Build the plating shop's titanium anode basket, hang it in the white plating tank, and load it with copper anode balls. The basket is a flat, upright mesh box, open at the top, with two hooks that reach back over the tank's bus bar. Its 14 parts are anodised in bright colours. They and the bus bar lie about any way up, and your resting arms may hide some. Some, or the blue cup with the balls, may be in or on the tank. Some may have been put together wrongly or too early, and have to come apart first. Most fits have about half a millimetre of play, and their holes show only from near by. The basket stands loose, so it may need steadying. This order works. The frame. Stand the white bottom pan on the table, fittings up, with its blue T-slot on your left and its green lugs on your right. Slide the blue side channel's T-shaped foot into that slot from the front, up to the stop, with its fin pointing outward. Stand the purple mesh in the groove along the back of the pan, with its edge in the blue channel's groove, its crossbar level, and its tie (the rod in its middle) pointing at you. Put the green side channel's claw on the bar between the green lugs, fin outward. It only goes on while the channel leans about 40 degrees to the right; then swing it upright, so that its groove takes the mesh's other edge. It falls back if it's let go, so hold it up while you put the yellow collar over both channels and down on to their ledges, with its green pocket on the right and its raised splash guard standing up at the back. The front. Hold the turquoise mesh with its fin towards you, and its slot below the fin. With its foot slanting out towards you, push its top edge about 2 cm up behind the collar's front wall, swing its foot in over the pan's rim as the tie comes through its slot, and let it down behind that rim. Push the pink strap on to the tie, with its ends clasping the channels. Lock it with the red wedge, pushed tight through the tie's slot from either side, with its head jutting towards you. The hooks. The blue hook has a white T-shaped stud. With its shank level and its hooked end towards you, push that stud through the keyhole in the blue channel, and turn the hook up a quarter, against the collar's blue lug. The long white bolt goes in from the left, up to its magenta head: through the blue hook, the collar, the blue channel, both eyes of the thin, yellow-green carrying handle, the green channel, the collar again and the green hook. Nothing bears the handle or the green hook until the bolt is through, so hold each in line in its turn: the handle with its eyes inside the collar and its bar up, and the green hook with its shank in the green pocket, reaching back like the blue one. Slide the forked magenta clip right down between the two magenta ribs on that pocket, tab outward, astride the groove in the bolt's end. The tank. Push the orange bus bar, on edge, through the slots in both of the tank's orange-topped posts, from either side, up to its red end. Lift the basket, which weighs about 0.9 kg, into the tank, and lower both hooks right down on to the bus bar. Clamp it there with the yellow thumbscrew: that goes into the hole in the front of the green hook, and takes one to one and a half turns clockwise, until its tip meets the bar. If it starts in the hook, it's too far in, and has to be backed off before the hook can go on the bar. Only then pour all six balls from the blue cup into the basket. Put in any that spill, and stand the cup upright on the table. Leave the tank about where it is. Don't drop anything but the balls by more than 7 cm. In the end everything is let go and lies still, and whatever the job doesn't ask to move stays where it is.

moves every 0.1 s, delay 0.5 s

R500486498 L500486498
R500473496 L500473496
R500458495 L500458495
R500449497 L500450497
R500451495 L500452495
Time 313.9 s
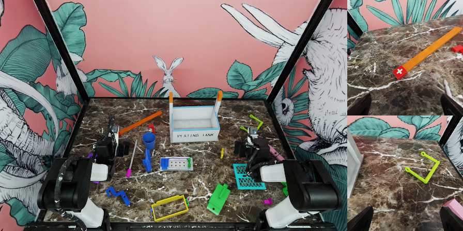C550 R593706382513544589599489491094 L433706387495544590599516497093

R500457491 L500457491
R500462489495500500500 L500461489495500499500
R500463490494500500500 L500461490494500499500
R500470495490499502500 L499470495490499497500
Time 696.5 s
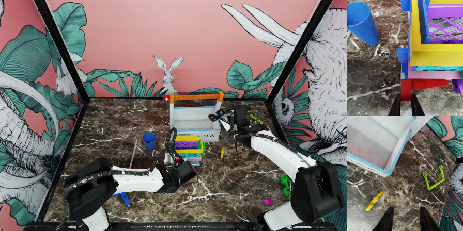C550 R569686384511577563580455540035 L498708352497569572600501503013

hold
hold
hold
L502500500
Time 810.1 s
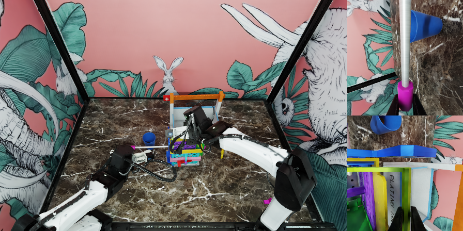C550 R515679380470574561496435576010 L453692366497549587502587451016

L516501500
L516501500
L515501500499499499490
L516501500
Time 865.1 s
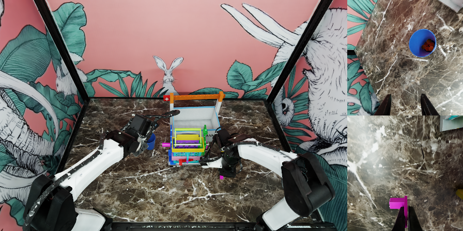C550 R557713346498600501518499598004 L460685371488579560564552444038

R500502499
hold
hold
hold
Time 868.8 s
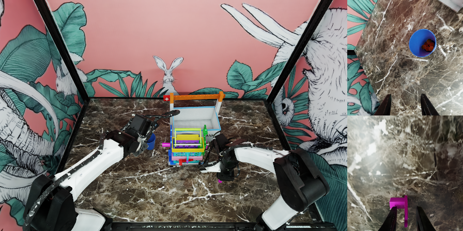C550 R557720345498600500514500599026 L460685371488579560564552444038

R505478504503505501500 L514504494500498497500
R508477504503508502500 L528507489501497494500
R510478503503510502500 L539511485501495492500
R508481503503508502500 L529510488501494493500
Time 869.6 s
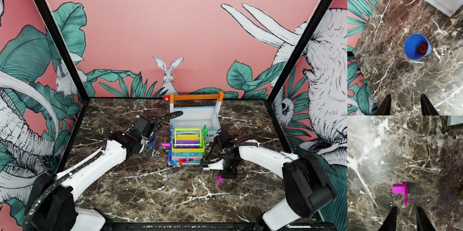C550 R559713345498600501518500598026 L466686369491579561565551443038

R512482502504514502500 L528506491503491490500
R515482502504516502500 L530504492504490490500
R517481502505518502500 L535506490504491490500
R519479502505520502500 L539507488503491490508
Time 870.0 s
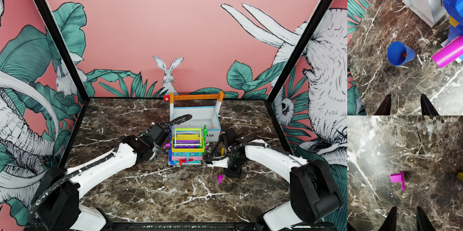C550 R563710344498600502528499596026 L477690364493580560570547446038

R521479501505521502500 L538507489503490489508
R518482501504518502500 L530504492504490491500
R520480501505519502500 L529505492504490491500
R522478502506522502500 L529505491503490491500
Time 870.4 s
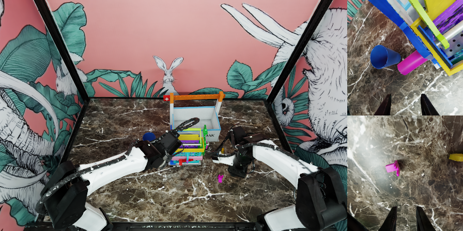C550 R568706344497600505542497591026 L487693360496579561576542450038

R526474503507525502500 L535507489503490490507
R527472503507526503500 L538508487503491490507
R518478504506518502500 L526506491503492492500
R515481503505516502500 L525506491503492492500
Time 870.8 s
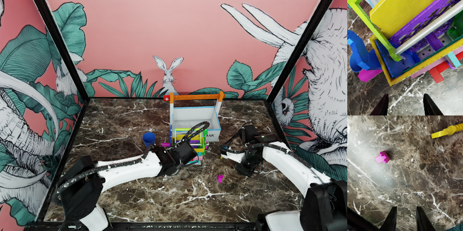C550 R575701344497600509559495581026 L499697356500579562581536454045

R513483502504515502500 L527506491503491492500
R516480503505517502500 L536508488503491491500
R512482504506513502500 L527507490503493494500
R512482504506513502500 L525507490503492494500
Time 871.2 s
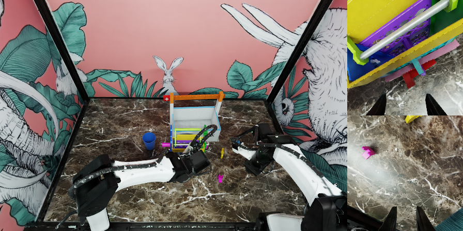C550 R584696343499599514576492564026 L511700351503578563587529460052

R513482504506513502500 L526507490503492493500
R516479505507516502500 L534509488503491492500
R511481505507513501500 L524509489502493495500
R511481504506513501500 L524509489503493495500
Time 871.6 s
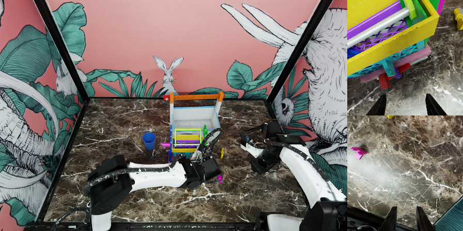C550 R589693342500599515585492552026 L522702348506577564591522465052

R513481504506514502500 L524509489503492495500
R518479505507516502500 L531510487503492494500
R513482505506513501500 L522510488502493497500
R512482504506513501500 L520511488502493497500
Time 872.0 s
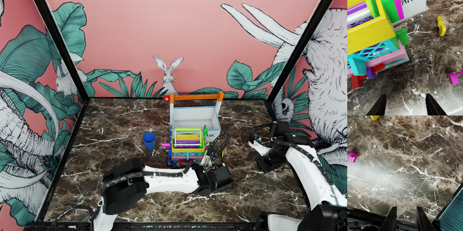C550 R593690342502598517592491539026 L533705344509575566594515470052

R513481504507514501500 L521511488503492497500
R517479504507516501500 L528513486503492496500
R513481505507513501500 L519512487503494498500
R516478505508516501500 L504509492502495501500
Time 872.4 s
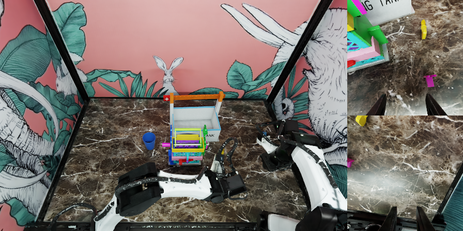C550 R598686342504598519596491526026 L544708340512573567597506475052

R521476504508520502500 L492504499502496503500
R527472504509524502500 L491501503502497504500
R528471504509525502500 L491502503502498504500
R526473504508525503500 L492502502502498504500
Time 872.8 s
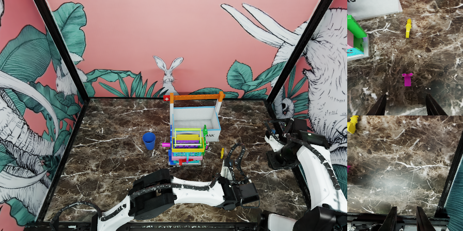C550 R603683341506598520599491513026 L555711336515571569598498481052

R526475504508526503500 L492502502502498504500
R517481505506518502500 L493502502502499504500
R516482505506517502500 L495503501501499503500
R516482504506516502500 L497503501
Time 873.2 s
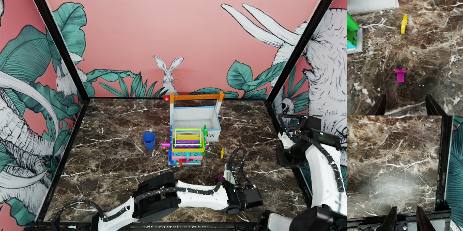C550 R610677341510597524599492492026 L557712334515571569598497483052

R518481504507517501500 L498502500
R513484504506513501500
R510486505506510500500
R510487505505509500500
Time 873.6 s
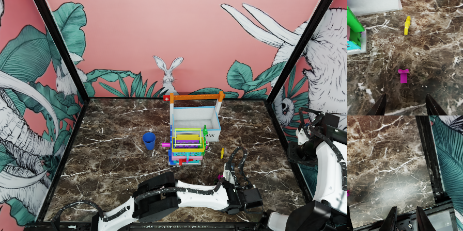C550 R617672340514596525595494469026 L555712335512570570599499484052

R511487505506510500500
R511486505506509500500
R511486505506509500500
R511486506505508499500
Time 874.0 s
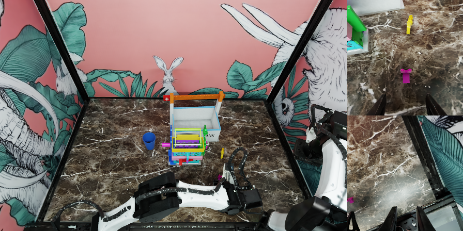C550 R622669340516595525590496456026 L555712335511570571599501485052

R510487506505508499500
R507489506505506499500
R506491505505504499500
R504491505505503499500
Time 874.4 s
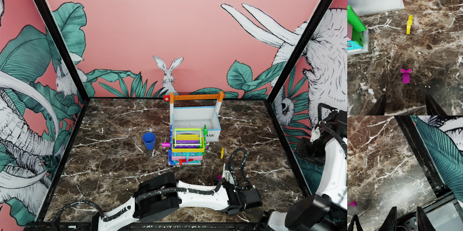C550 R624667339518595525586497448026 L555712335510570571599501485052

R504491506504502499500
R504491506504502498500
R504491506504501498500
R503493505504501498500
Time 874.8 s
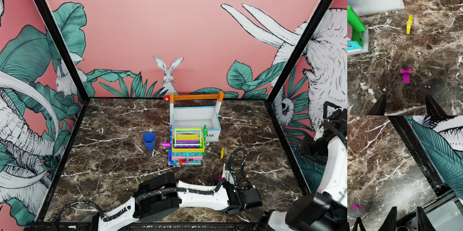C550 R626666340518595525582499443026 L555712335510570571599501485052

R503495504503501499500
R503496504503500499500
R502496503
R501498503
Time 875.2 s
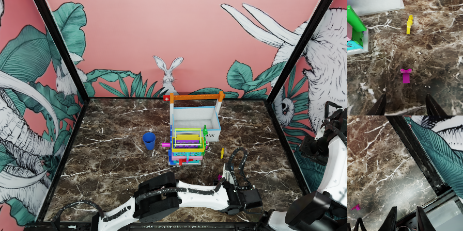C550 R626665340519595525582499442026 L555712335510570571599501485052

R500499502
hold
hold
hold
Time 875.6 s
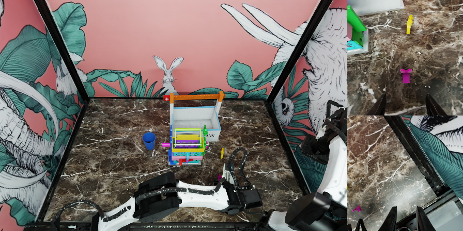C550 R627664340520594526581499441026 L555712335510570571599501485052

hold
L501507509500499500506
L502512517500499499506
L503516520500498499500
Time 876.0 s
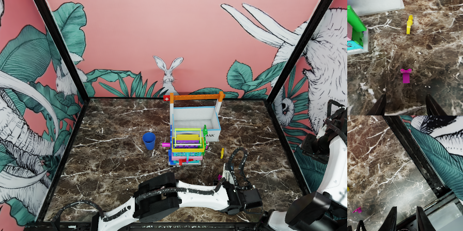C550 R627664341520594528581500441026 L555712335511570571599501485052

L502519520
L501522515
L503520509500502503500
L504517507499502502500
L504514503499502502500
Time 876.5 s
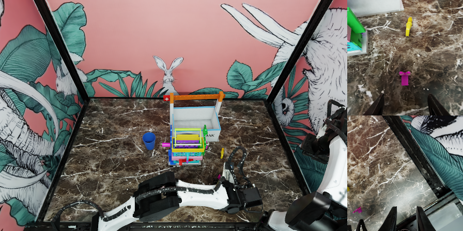C550 R627664341520594528581500441026 L555712337512569571599498486057

L503514503499502502500
L503513504499502502500
L503514506
L502515507499502502500
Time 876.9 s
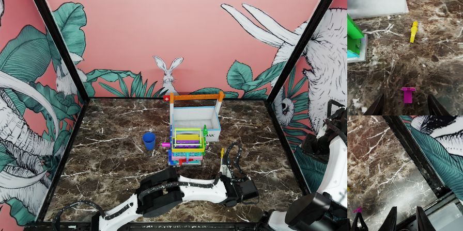C550 R627664341520594528581500441026 L555716343510569572599498489057

L502514505499502502500
L502512502499502502500
L502512500498502502500
L501512499498502502500
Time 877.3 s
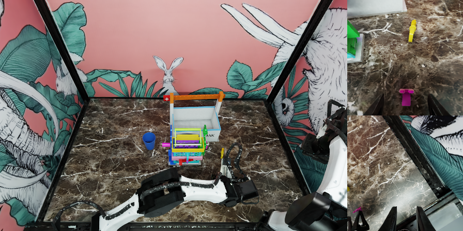C550 R627664341520594528581500441026 L556717344510569572599498488057

L501512499498502503500
L501511499498502503500
L501510499498502502500
L501505499
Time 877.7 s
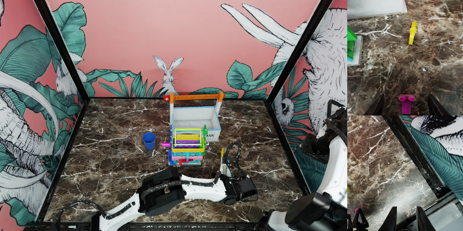C550 R627664341520594528581500442026 L556718346510568572599497488057

L502499500
L502498500
L501498500
L501498500
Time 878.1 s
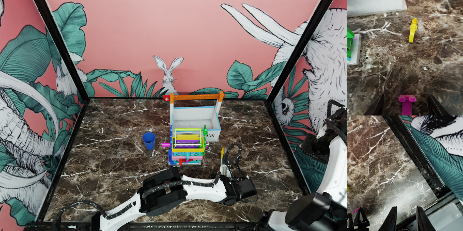C550 R627664341520594528581500442026 L556721345509569572599499488057

L500498500
L500498500
L500498500
L500498500
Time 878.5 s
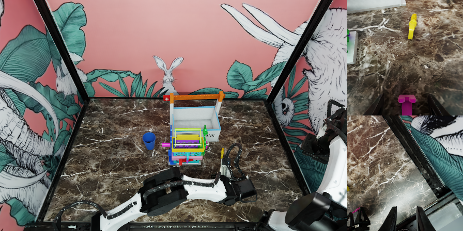C550 R627664341520594528581500442026 L556722345510570571599500486057

L500498500
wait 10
L501498501
L501498501500500500460
L501498501500500500460
L501498500500500500471
L501498501500500500487
L500499501500500500488
L500499500500500500488
hold
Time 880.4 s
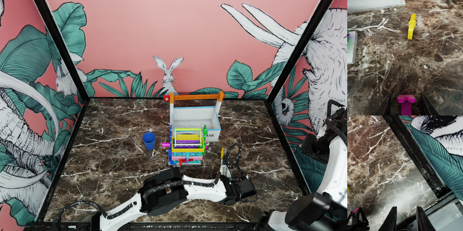C550 R627664341520594528581500442026 L556722345510570571599499486030

hold
hold
hold
hold
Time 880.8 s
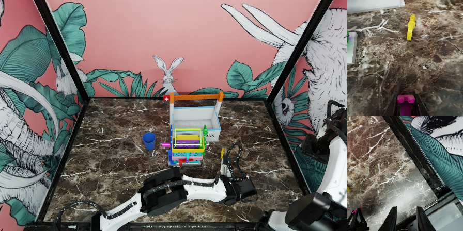C550 R627664341520594528581500442026 L556721345510570571599499486021

R489499510502496504500 L500496500
R478499521504492509500 L500493500
R474498526505491511500 L500491500
R468497530505490514500 L501487500
R465494531506490515500 L500483501
R466493528506491515500 L501481501
R463492526505490516500 L497471502501498494490
R461491526505490517500 L494461503502496490490
R462491524504490516500 L492459503503496489490
